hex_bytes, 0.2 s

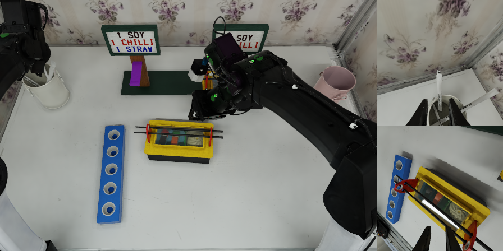R 16 569 349, -50 86 10, 82 43 39, 17. L -472 495 474, -77 51 38, 32 -20 93, 25. Camera 717, 0 87 49, 100 0 0

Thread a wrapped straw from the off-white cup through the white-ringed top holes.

800800800800800800CB081C81489F7E57A8815B65
